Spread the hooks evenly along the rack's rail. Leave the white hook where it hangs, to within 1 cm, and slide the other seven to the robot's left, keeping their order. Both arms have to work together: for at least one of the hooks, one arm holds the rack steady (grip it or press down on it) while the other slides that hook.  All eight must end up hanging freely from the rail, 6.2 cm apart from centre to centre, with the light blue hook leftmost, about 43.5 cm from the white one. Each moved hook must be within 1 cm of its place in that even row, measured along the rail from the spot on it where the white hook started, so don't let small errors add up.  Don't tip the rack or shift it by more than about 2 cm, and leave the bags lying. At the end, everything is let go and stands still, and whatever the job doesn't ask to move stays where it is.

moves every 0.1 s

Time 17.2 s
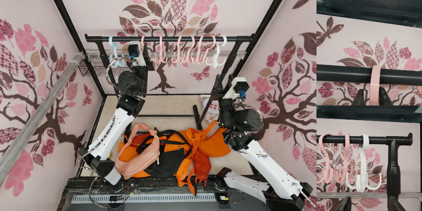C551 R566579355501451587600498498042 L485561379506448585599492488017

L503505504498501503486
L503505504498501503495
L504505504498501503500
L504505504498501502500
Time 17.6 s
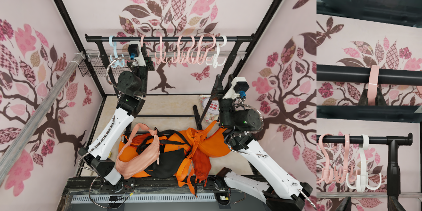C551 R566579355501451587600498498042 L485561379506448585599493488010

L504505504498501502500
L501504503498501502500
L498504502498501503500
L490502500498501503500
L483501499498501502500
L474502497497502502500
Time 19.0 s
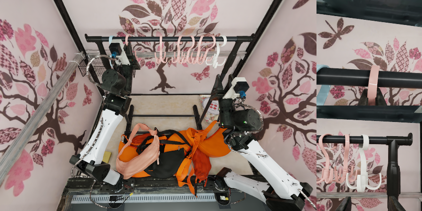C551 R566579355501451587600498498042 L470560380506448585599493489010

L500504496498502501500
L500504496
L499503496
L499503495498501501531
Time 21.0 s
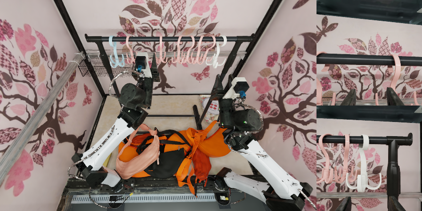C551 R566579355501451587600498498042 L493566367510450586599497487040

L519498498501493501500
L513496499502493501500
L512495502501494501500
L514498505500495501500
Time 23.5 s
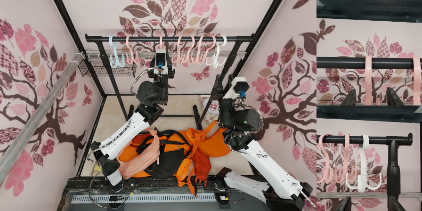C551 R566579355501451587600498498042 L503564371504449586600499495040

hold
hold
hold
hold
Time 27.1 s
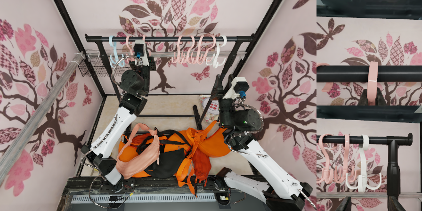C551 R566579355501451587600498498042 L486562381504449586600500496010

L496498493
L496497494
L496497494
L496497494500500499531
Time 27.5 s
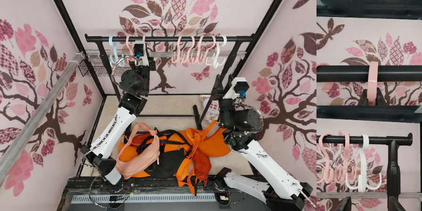C551 R566579355501451587600498498042 L486562381504449586600500495010

L496497494500500499531
L496497493500500499518
L496496493
L495496493
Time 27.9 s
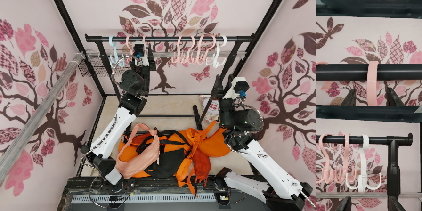C551 R566579355501451587600498498042 L486562381504450587600500495040

L495496493
L495496483
L495497474
L503498462502502497500
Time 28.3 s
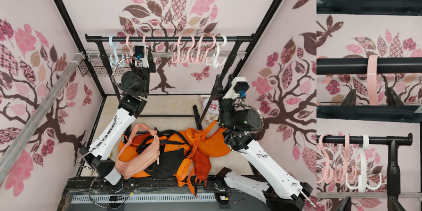C551 R566579355501451587600498498042 L486564379505452587600501495040

L510494453503503496500
L510492457504502495500
L516492471504502494500
L523495484504502494500
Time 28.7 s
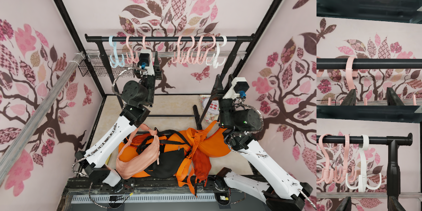C551 R566579355501451587600498498042 L494563368510450586599499488040

L531499492503503494500
L540502497502504494500
L539501498502504494500
L532498496502504493500
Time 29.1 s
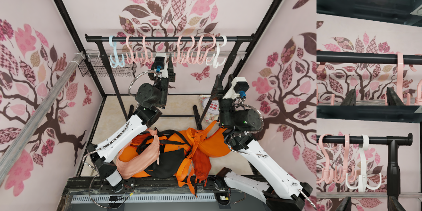C551 R566579355501451587600498498042 L509566369514449585598496481040

L520494494503503493500
L514491495503503493495
L511490497503503493495
L511492499502503494500
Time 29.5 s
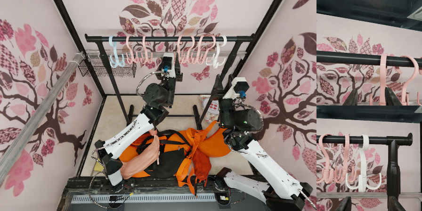C551 R566579355501451587600498498042 L515566369515447583597493478036

L512495500501503495500
L511497499501504495500
L510497499501504496500
L507496500501504496500
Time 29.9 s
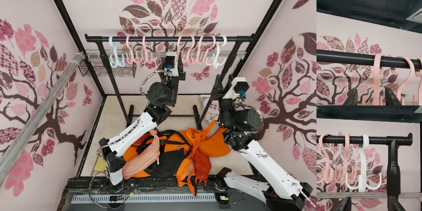C551 R566579355501451587600498498042 L518565370515446583597491476036

L505494502501504496500
L505495503501505496500
L505497503501504498500
L504499503500503499500
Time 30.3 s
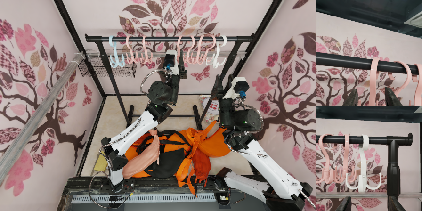C551 R566579355501451587600498498042 L519564371516445582596488473036

L503500502
L503500500
L502500500
hold
L502499500
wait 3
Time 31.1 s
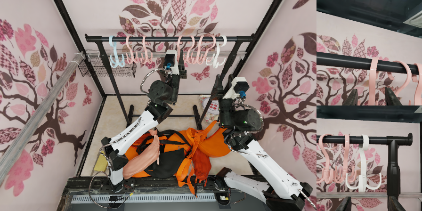C551 R566579355501451587600498498042 L519564371517445582595488473035

hold
hold
hold
hold
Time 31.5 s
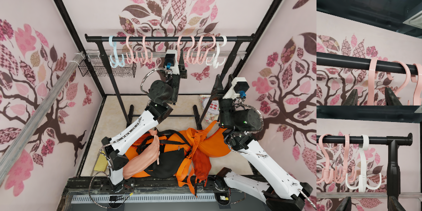C551 R566579355501451587600498498042 L519564371517445582595488472035

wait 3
L501498507
L503496515
L504495521
L506498524
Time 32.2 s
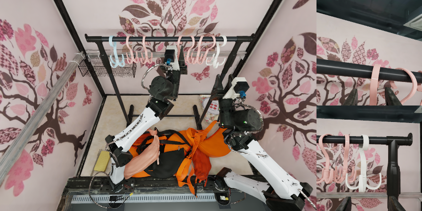C551 R566579355501451587600498498042 L520561375516443581595486472035

L506502519
L506503514
L505504508498501502485
L503502503499501501485
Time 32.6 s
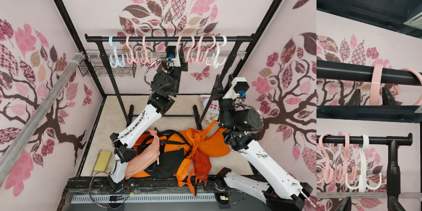C551 R566579355501451587600498498042 L521561380516444581595487472028

L501502502499500501492
L500502501
hold
hold
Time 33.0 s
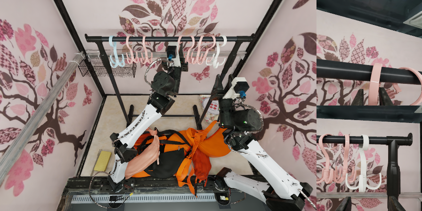C551 R566579355501451587600498498042 L521562380517445582595488472021

L500501501500500500486
L500501501500500500486
L500501501500500500494
hold
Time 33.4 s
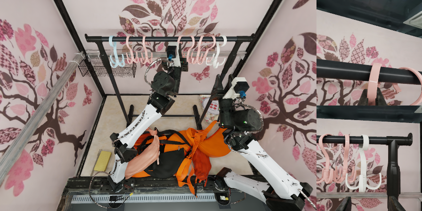C551 R566579355501451587600498498042 L521562380517445582595488472010

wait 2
L498500500
L495500500
L488499498
L480498497
L468497496
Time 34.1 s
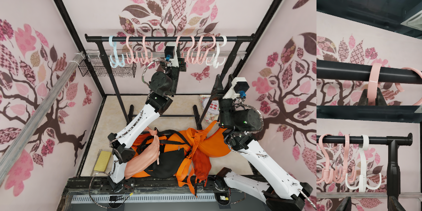C551 R566579355501451587600498498042 L519562380519444580595489470010

L460496495
L458497495
L459497495
L467497495
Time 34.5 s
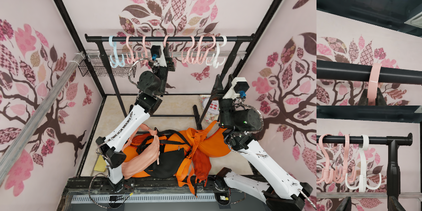C551 R566579355501451587600498498042 L507561380517445582595489472010

L472497495
L480497495
L485497495
L490497495
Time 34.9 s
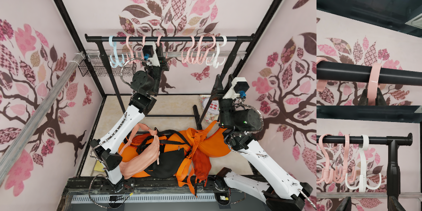C551 R566579355501451587600498498042 L502561381518445581595488471010

L493498494
L493498494
L493498494
L493497495
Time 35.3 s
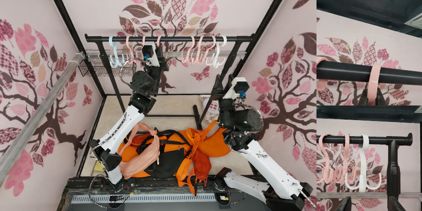C551 R566579355501451587600498498042 L502561380518445581595488471010

L493497495
L493497495499499499531
L493497495500499499531
L493497494500499499518
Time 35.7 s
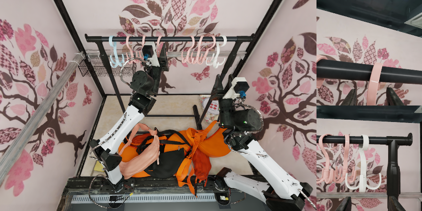C551 R566579355501451587600498498042 L502562381518445582595488471039

L493496494
L493495493
L492494492
L491494484
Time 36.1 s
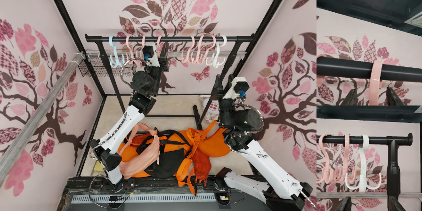C551 R566579355501451587600498498042 L502563381518446582595488471039

L489495475
L483496462501498499500
L475494450502496498500
L472490447504495498500
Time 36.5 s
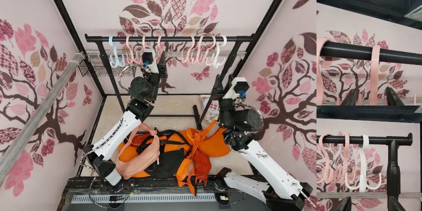C551 R566579355501451587600498498042 L500567374520450584595490471039

R493498502501499501495 L462493454504491499500
R487495504501497502495 L457501465503488500500
R483493506501497502500 L456511474501487502500
R476488508501496503494 L457513477500486503500
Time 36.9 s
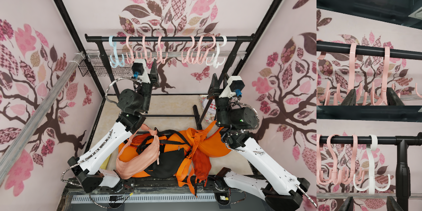C551 R561578356498451587600499502036 L491571364516450585597493478039

R470483508501495504494 L456512478500486504500
R465480510502495505500 L455511477501486503500
R477486508501497504500 L464505481502489502500
R478488509501497504493 L468503483502490501500
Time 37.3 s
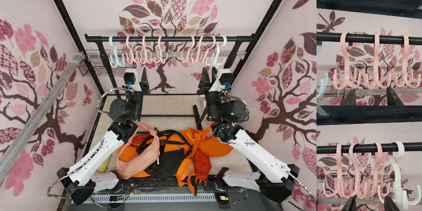C551 R550574359493450586600502509032 L481576360510452587599498487039

R475486509501497505493 L471504485501490501500
R470482509501495506500 L471508485500490502500
R474488509500496504500 L473504486501491501500
R481491511500497503500 L477500487501493501500
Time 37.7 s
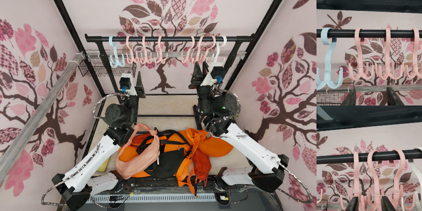C551 R541569362491448585599505514026 L475579358506453588600501493039

R486491511500498503500 L482499489501494500500
R486491511499498503500 L485500491501495500500
R486494510499497502500 L487501493501495500500
R487498509498497501500 L487500493501496500500
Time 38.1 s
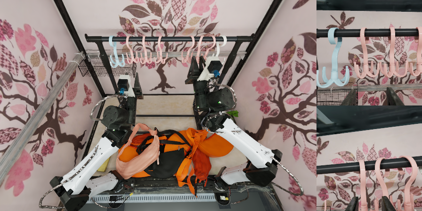C551 R537565365491446584598508516026 L473580357505453588600502496039

R488500509498498500500 L488498492501496500500
R489501507 L488496491502496499500
R491501508 L489496491502497499500
R493502510 L490497492501497499500
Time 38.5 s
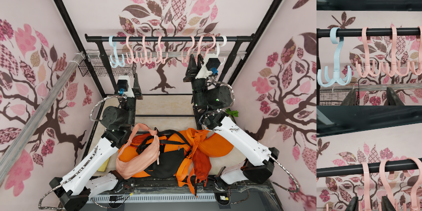C551 R535564366491446584598509516026 L472580357504453588600502496039

R494501511 L491497493501497499500
R495501511 L491496493501497499500
R495502509 L491496493501497499500
R496503508 L491496493501497499500
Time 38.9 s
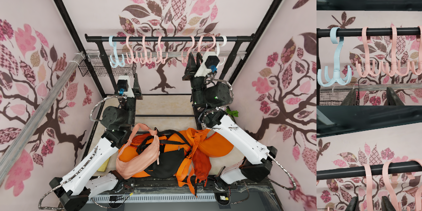C551 R535563367491447584598510517026 L472580357504453588600502496039

R496504507 L491496493501497499500
R496504507 L491496493501497499500
R496504507 L492497493501497499500
R497504507 L495498495
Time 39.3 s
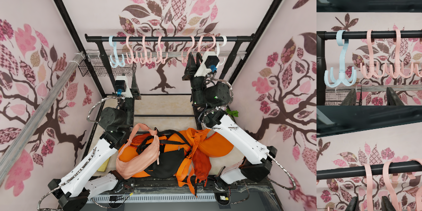C551 R534563368491447584598510517026 L470579355502453588600502499039

R497504506 L498500498
R497504506
R497504506 L502502501
R497504506 L502502500
R497504506 L502501500
R497504506 L502501500
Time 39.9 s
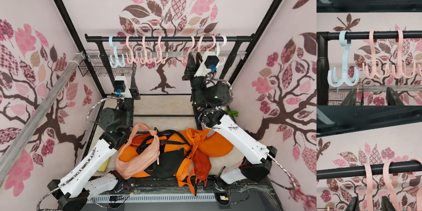C551 R534563368490447584598510517026 L469579355501453588600501500039

R497503505 L502501500
R498502503 L502501500
L502501500
L502501500
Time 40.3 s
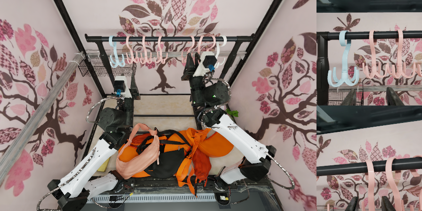C551 R533564369489448585598508518026 L469579355501453588600501500039

L502501500
hold
hold
hold
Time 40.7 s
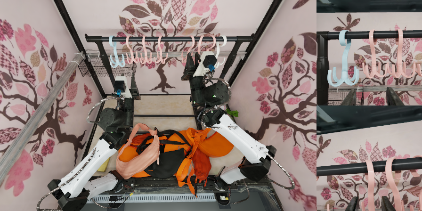C551 R534564369489448585598508518026 L469579355501452588600501500039

hold
hold
hold
R500496505500498501500
R500493511500496501500
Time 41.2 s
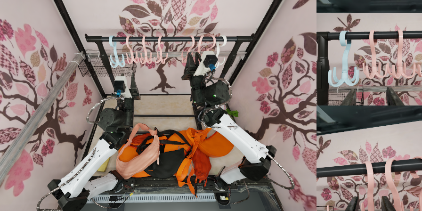C551 R534563369489448585598509518026 L469579355500452588600501500039

R497492518500496501500
R493496524499496500500
R489501524498497499500
R488504522497498498500
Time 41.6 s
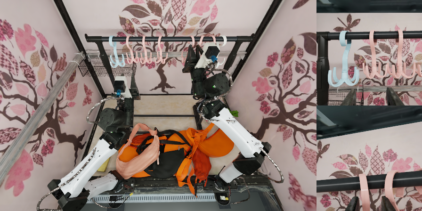C551 R534559376489446584597511520026 L469579355500452588600501500039

R491505515498498498500
R494503510
R497502506499499499494
R498501503500499500494
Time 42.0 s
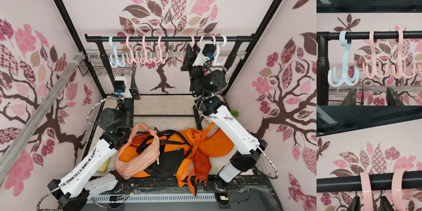C551 R533559379487447584597510521021 L469579355500452588600501500039

R497502502
R497504502
R498504502
R498504502
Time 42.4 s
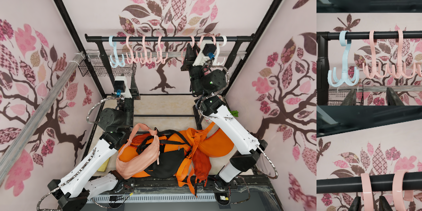C551 R533559379487447584597510522020 L469579355500452588600501500039

R498504502499500500487
R498504503499501500487
R498504503499501500494
R498504503
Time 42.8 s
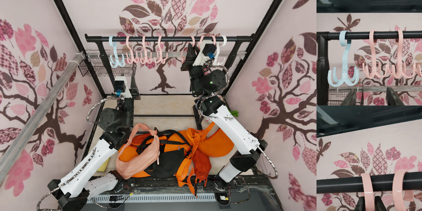C551 R533559379487447584597510522010 L469579355500452588600501500039

R498504502
R498504503
R495503502
R492502502
R484501501
R478500500
